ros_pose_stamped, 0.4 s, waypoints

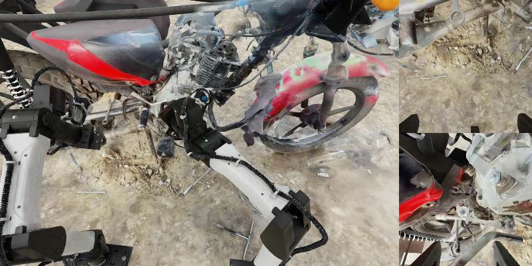R 387 82 555, 79 55 -27, 7 -53 -85, 49. L 273 325 499, 50 0 -87, 1 -100 0, 94. Camera -111 -57 1040, 64 4 -76, 10 -99 3
right_pose: {position: {x: 0.3868, y: 0.0821, z: 0.5553}, orientation: {x: -0.775, y: 0.186, z: -0.403, w: 0.450}}
right_gripper: {position: 0.0492}
left_pose: {position: {x: 0.2729, y: 0.3254, z: 0.4993}, orientation: {x: -0.966, y: -0.004, z: -0.258, w: 0.000}}
left_gripper: {position: 0.0940}

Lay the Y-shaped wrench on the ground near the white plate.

right_pose: {position: {x: 0.4287, y: 0.1101, z: 0.5443}, orientation: {x: -0.777, y: 0.197, z: -0.408, w: 0.437}}
right_gripper: {position: 0.0432}
left_pose: {position: {x: 0.2729, y: 0.3253, z: 0.4995}, orientation: {x: -0.966, y: -0.004, z: -0.258, w: 0.000}}
